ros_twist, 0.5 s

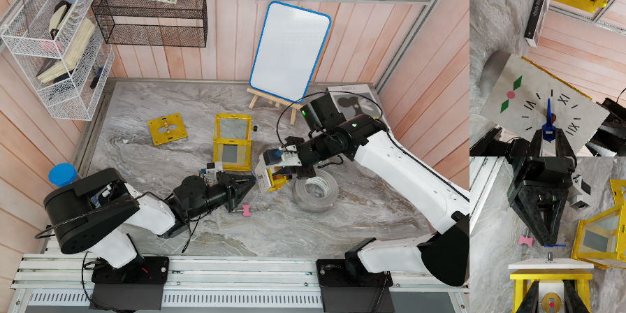R 214 -76 213, 5 62 -78, 94 25 25, 20. L 210 -17 154, 48 -87 -9, 29 6 95, 12. Camera -151 41 839, 54 -2 -84, 1 -100 2

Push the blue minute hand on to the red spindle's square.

right_twist: {linear: {x: 0.000, y: 0.000, z: 0.000}, angular: {x: 0.00, y: 0.00, z: 0.00}}
right_gripper: {position: 0.000}
left_twist: {linear: {x: 0.000, y: 0.000, z: -0.001}, angular: {x: 0.00, y: 0.00, z: 0.00}}
left_gripper: {position: 0.000}
